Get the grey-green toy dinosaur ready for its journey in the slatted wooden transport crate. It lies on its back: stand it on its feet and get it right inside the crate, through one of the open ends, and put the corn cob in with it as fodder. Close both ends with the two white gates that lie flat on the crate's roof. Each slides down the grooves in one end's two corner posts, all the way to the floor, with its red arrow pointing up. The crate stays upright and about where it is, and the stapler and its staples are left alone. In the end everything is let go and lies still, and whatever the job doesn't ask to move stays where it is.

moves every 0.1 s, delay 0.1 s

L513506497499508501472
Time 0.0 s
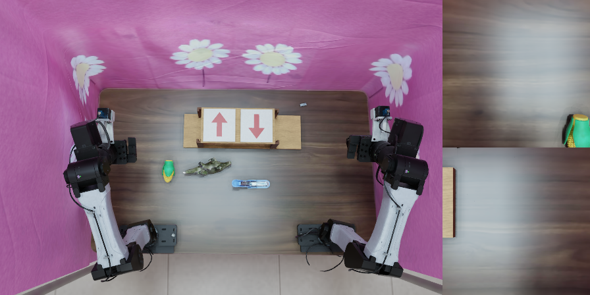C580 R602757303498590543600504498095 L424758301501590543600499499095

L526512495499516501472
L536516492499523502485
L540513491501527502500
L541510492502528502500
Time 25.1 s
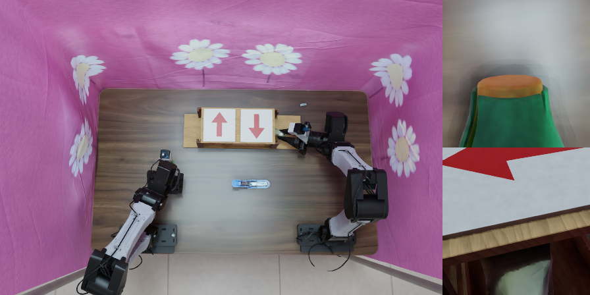C580 R547814321409537520524506597021 L452826285505592540600499490075

R483502519504499497490 L497501501
R487502517504500497490 L497502500
R490503515504500497490 L496502499
R489503515504500497490 L496502499
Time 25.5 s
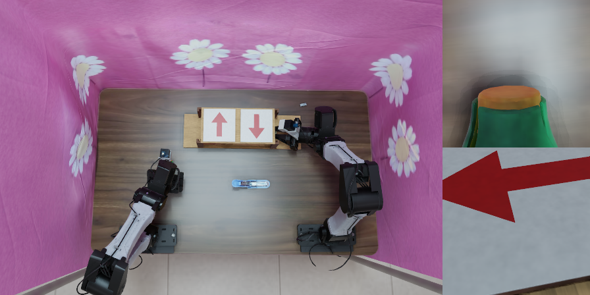C580 R541814323408537515519506598021 L452826286505591541600499491075

R490503514504500497490 L497502499
R494502513504501497490 L498502499
R495503513504502497490 L498501499
R495504513504502497490
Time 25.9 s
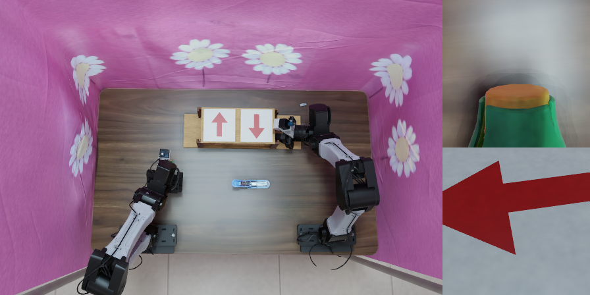C580 R538815323408537512516507598021 L452827285503591540600500491075

R495504513505501497490
R496504513505502497490
R497504513505502497490
R497503513505502497490
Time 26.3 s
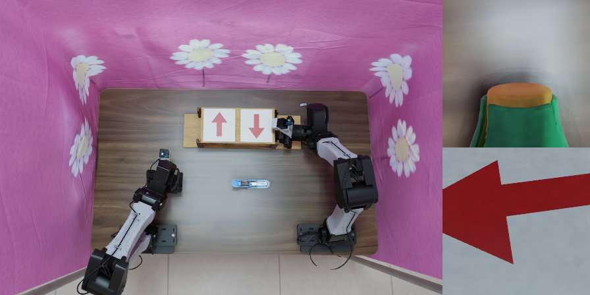C580 R536816324408536512515507599021 L451827285503591540600500491075

R498503512505502496490
R499503512505502496490
R499503511504502496490
R499503511504502496490
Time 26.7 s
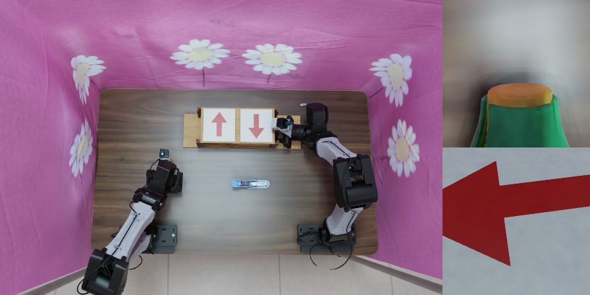C580 R536816324407536511515507599021 L451827285503591540600500491075

R500503510504503496490
R501503509504503496490
R502503507503503497490
R502502506503502497490
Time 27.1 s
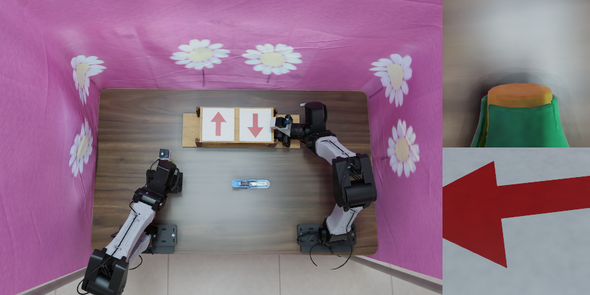C580 R535816325408537512515505599021 L451826286503591541600500491075

R502502506502502498490
R502502505501502498490
R502502503
R502502502
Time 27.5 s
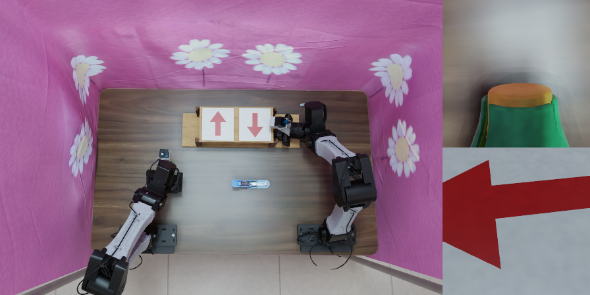C580 R535816326408538513516503599021 L451826285503591541600500491075

R502502501
R502502500
R502502500
R502502500
R502502500
R502502500
R501502499
R501502499
R501502499
R501502499499500500517 L501500500500500500460
R500502498499500500517 L501500500500500500460
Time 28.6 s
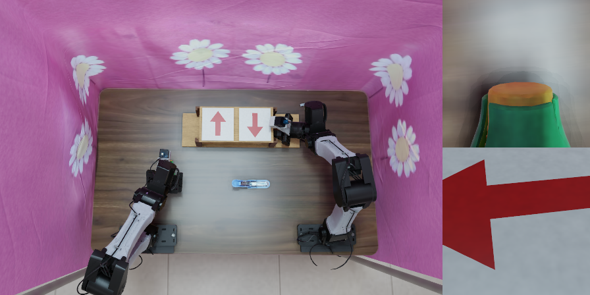C580 R535816327409539515517502599022 L451826285503591540600501491056

R500501497499499500515 L501500500500500500460
R497495493499497504500 L500500500500500500460
R496493492499496505500 L500500501500500500460
R496492492499496505500 L500500501500500500460
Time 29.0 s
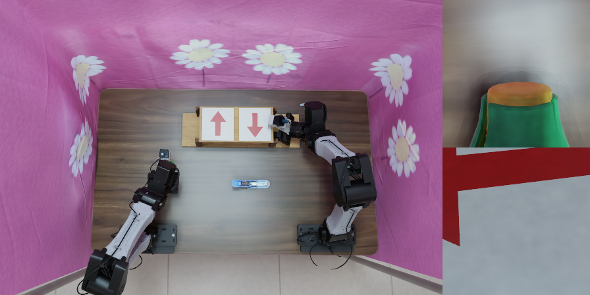C580 R537819328412543518520501598037 L451826285503591540600501491045

R503492491499496505500 L501485501500501500490
R510493491499496505500 L501470502
R515494491499497504500 L501457503500502500490
R527493491500498503500 L503463511502509499490
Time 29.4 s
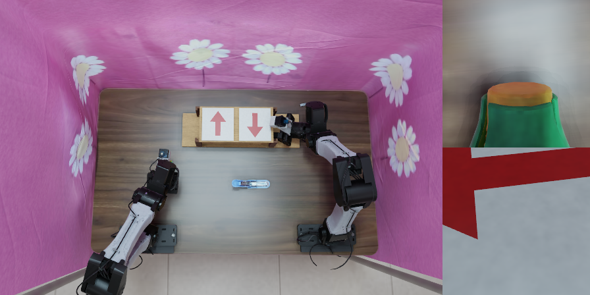C580 R538818327410541516519503598037 L451822286503591540600501491045

R535492489501497502500 L503478511500516499490
R531491489501497502500 L503493507498517500490
R532485489502496502500 L507496510499520499490
R532481488503495502500 L511493515501522497490
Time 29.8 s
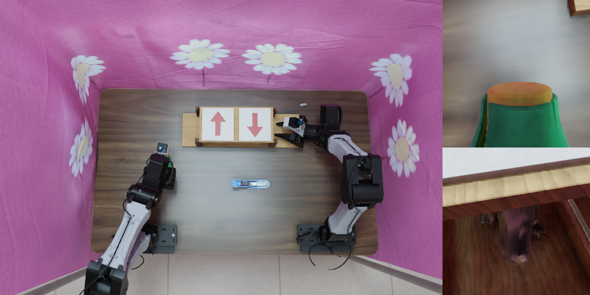C580 R551820326411541517521505598037 L451816289507591540598501480045

R532479488503495503500 L511491519503521496490
R521483488502496503500 L514489524505524495490
R507487487501496503500 L515489528506528494490
R497491488500496503500 L516489531506530494490
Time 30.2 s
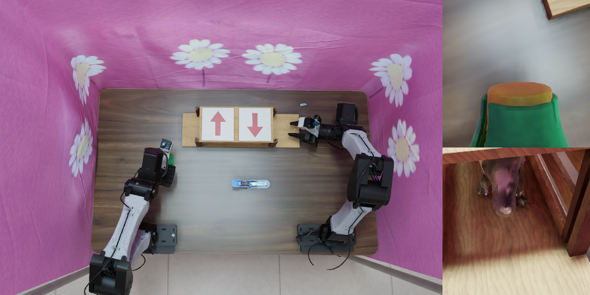C580 R561817325411541517520502598037 L451816293516592536593499462045

R494490492500497503500 L516489532507532494490
R495490494500497503500 L517488531508533493490
R495490495501498503500 L517488530508533493490
R496491497501498503500 L517488529508533493490
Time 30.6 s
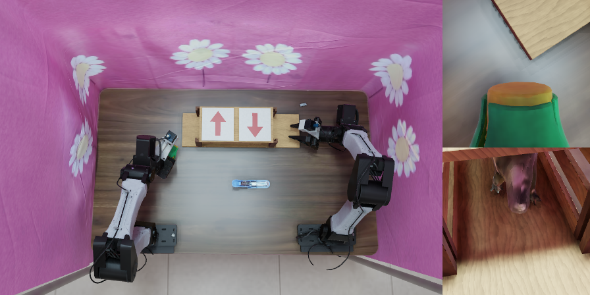C580 R560817324410541515518503598037 L453815300526591532581497442045

R497492499 L517489528507533493490
R499493500 L516490526506533493490
R500495502 L515491523505533493490
R500497502 L515492521504533492490
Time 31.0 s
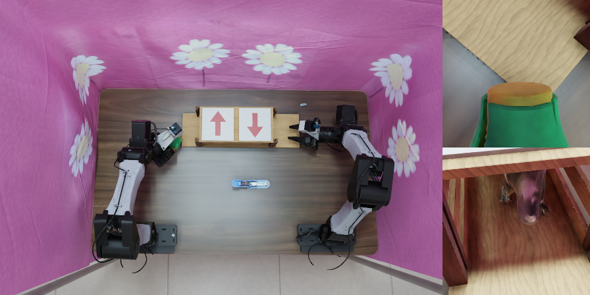C580 R559815323409538514516503599037 L455814311539588526558498419045

L514493519504532492490
L515494517503532492490
L515495515502531492490
L519498514502531492490
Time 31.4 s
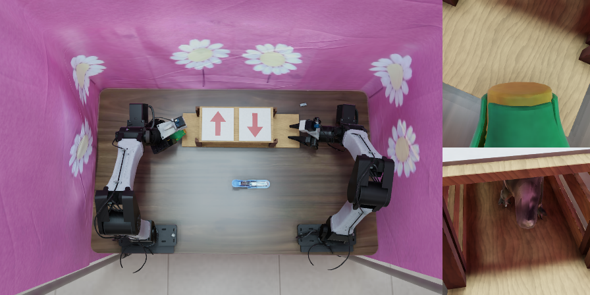C580 R559814323409538514516502599037 L457813319547587516532500405045

L521501513501531492490
L527507505500523492490
L529511498498514493490
L531512491497508493490
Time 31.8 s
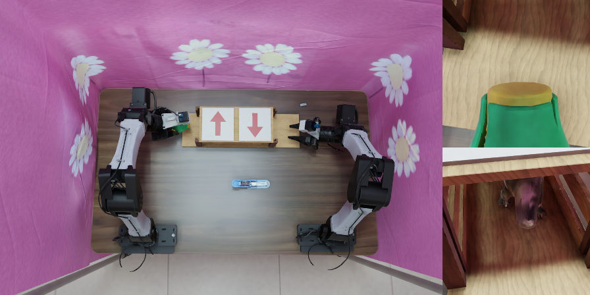C580 R559814323409538514516502599037 L461815325551586507510502401045

L528511493498504493490
L523513495497502494490
L519512496497500494490
L518510498497500494490
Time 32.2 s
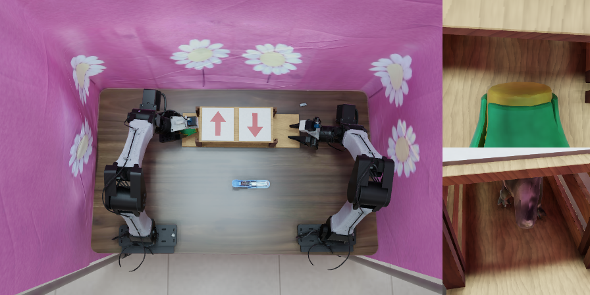C580 R559814323409538514516502599037 L467818324552585506506503400045

L516509497496499494490
L514509497496499495490
L513511495495499495490
L513512494495500495490
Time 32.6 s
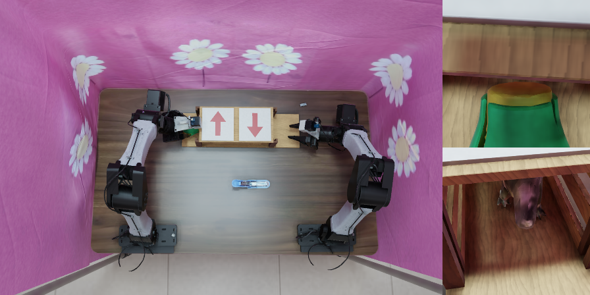C580 R559814323409538514516502599037 L469820324552585506506504400045

L511510495495500495490
L510507495496500495490
L509505495496499495490
L508504494496499495490
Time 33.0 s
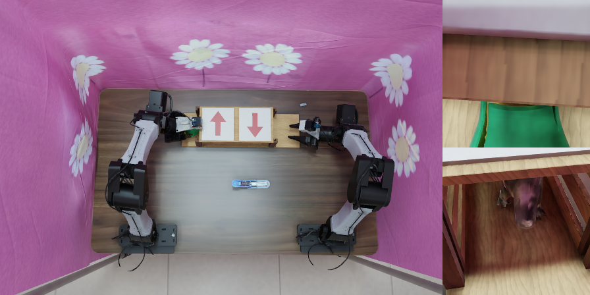C580 R559814323409538514516502599037 L470822324552585506506503400045

L508503494496500495490
L508502494496500495490
L507502495496500495490
L506502496497500497490
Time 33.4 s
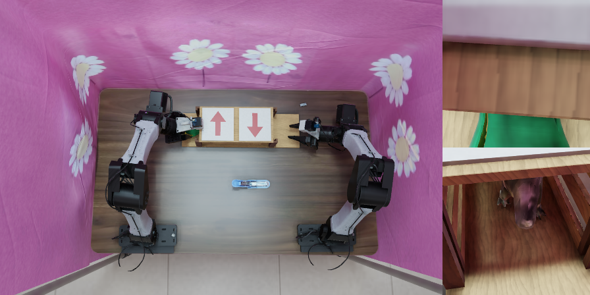C580 R559814323409538514516502599037 L471822324555584505506502400045

L503502497497500498490
L501501498
hold
hold
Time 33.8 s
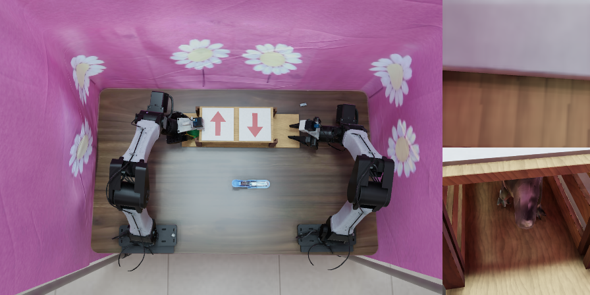C580 R559814323409538514516502599037 L472823323556583503506499400045

hold
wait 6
R506487498501501499540 L500499502501500500523
R512473497501501497540 L500499502501500500523
R516465496502501497538 L500499502501500500520
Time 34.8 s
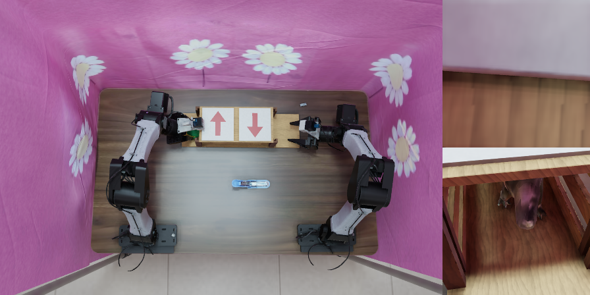C580 R559813323409539514516502599066 L472823323556583503506499400056

R509469493507502491519
R501481487510503486510
R493492482511504481500
R489498486513504479500
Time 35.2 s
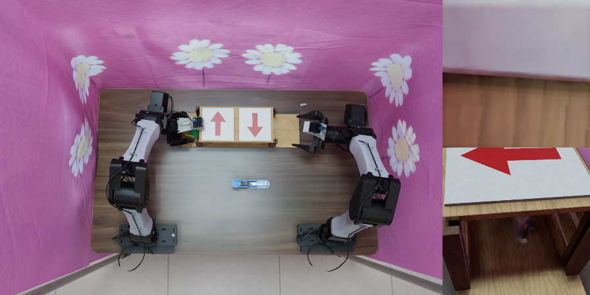C580 R560801319414547520518490598094 L472822323556582503506499400066

R487502493514506478500 L486498500501500493500
R487503496515508478500 L472497499502500485500
R484503498515509478500 L460496498502500479500
R482501500516509478500 L457498493501502476500
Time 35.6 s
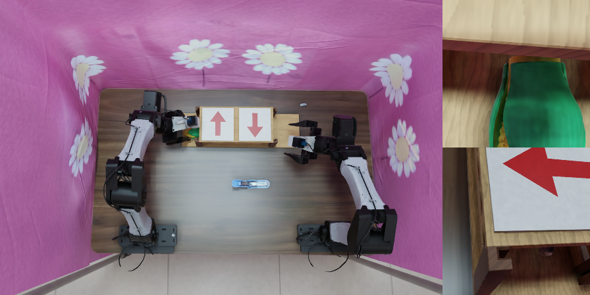C580 R553800312426560529514472595094 L464821326564577508510502401066

R478499502517510478500 L478500487499505481500
R475499502518511478500 L497497488500506487500
R473499503518513478500 L508492491501506493500
R473498506518514479500 L509492493501504495500
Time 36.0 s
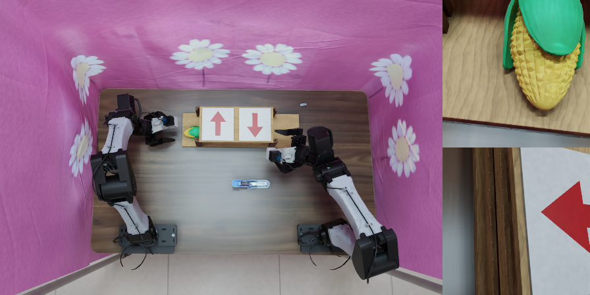C580 R540798307439569539506454589094 L456822324574567506509499400066

R486499511515514484500 L506494495501503497500
R486497515516514485500 L505496495500502497500
R479495517518514484500 L504497495
R480493516516511488500 L503497496
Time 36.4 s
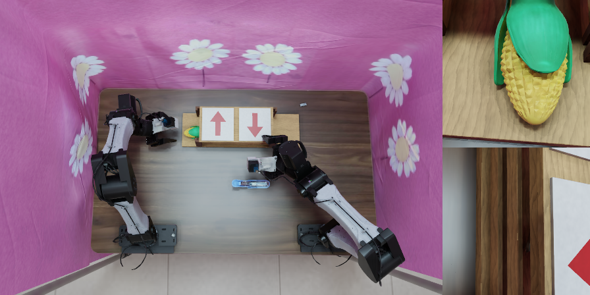C580 R531800304456574551500444583094 L458821323576565505507500400066

R488501526513509493500 L501499497
R501507537510510497500 L500499498
R502511540508508499500
R498509535507505500500
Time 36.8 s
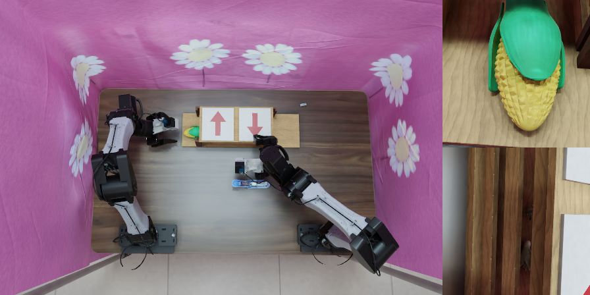C580 R528805308464575556499440580094 L458821323576565505506500400066

R495502530508503502500
R494500525508502502500
R495500521508501502500
R496501517507501502500
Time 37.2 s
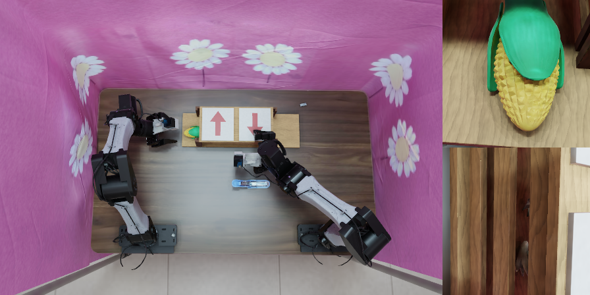C580 R527808312465574558500438579094 L458821323576565504506499400066

R498503515506501502500
R500507513505501501500
R502511511504501500500
R502512510503501499500
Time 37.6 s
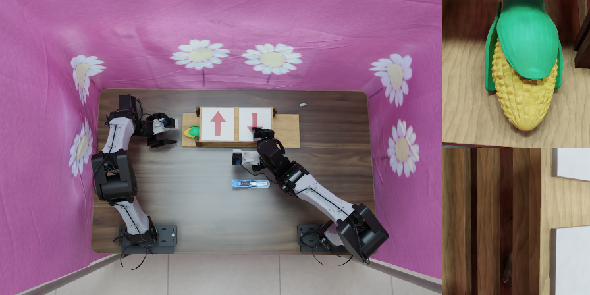C580 R526809314464572560501436577094 L458821323576565504506499400066

R502508509503501499500
R503508508
R504508507
R505508506
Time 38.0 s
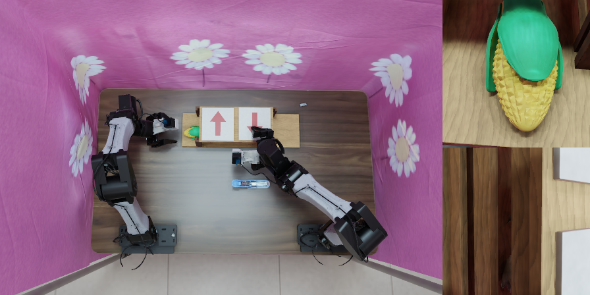C580 R526809315463571561501435576094 L458821323576565505506500400066

R505508506
R505508506
R504507505
R504507502
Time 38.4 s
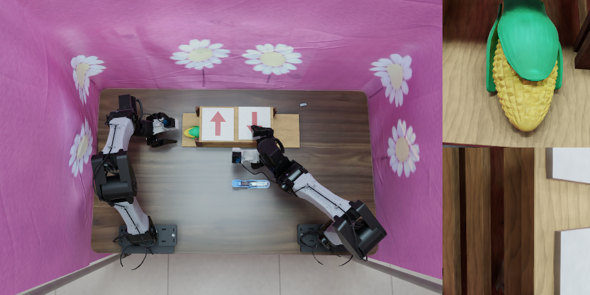C580 R526809316463569562502434575094 L458821323576565505506500400066

R504507499
R504506498
R504506497
R504506497
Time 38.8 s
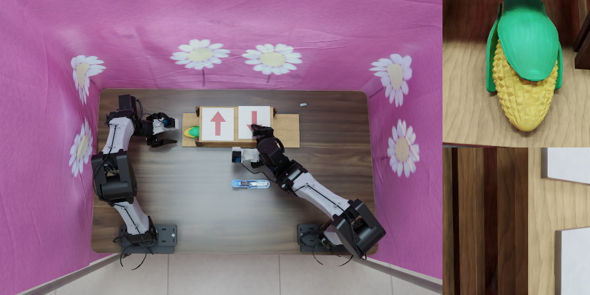C580 R526809317463569563502433574094 L458821323576565505506500400066

R504506498
R504506498
R503506497
R503505497
R503505498
R503505498
R503505498
R503505498
R503504498
R503504498
R502504499
R502504499
R502504498
R502504498
R502504499
R502504499
R502503499
R502504499
R502504498
R502503488 L500500500500500501460
R502503478 L500501500500500501460
R502503470 L500500500500500500473
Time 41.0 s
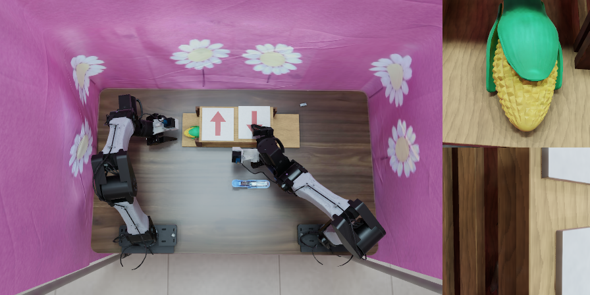C580 R526809316464568564502432574095 L458821323576565505506500400027

R503503465 L500500500500500500494
R499502466
R497502469497498501500
R495502474497498502500
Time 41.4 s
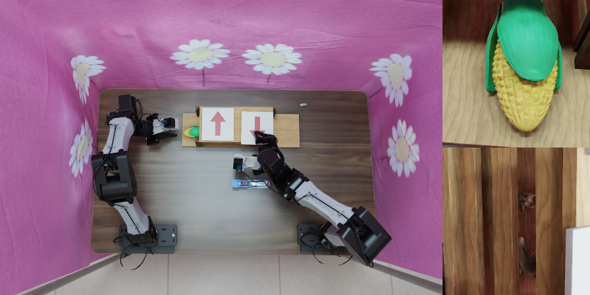C580 R528809310468568566503431572095 L458821323576565505506500400021

R495502477497497502500
R494501481496496502500 L514500499
R493501484496496502500 L528500497
R493495487496495502500 L540500498
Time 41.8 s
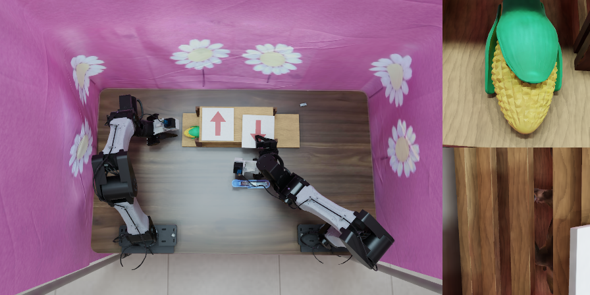C580 R529809307469568567504431572095 L461821321576565504506499400021

R493489489496495502500 L543499503
R492480490496495502500 L541499508501497500500
R491471492497495503500 L539500509500496500500
R489472494499495504500 L540500509500496500500
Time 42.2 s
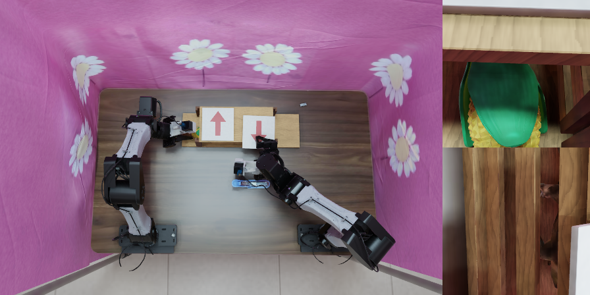C580 R530809306471571564502433575095 L474821320576565502503499400021

R487474496501495506500 L540500510500496500500
R484475499503496508500 L527500509501496500500
R482475500504496509500 L516500506500497500500
R481475501504495510500 L494500502
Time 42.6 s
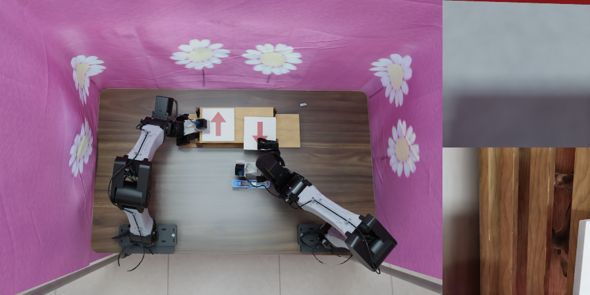C580 R532809304474575561499437577095 L485821322575566504506500400021

R482475501504496510500 L476501500
R483475503504496510500 L465500500
R484476505505497509500 L461500500
R485477507506498508500 L468498500
